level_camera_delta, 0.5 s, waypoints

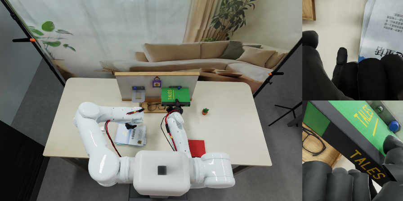R 147 1113 667, 11 -13 99, 0 -99 -13, 45, tips -15 -125 197, -12 -178 194, -20 -127 109, -5 -129 101, 11 -124 92. L -136 1210 584, 33 64 69, -50 74 -45, 37, tips -29 113 191, -29 158 187, -34 122 110, -15 126 104, -3 128 97. Camera 1277, -2 85 52, 100 2 0

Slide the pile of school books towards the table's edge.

R513501475500500499504 L509516497500500500503t500500500i501499500l500500500
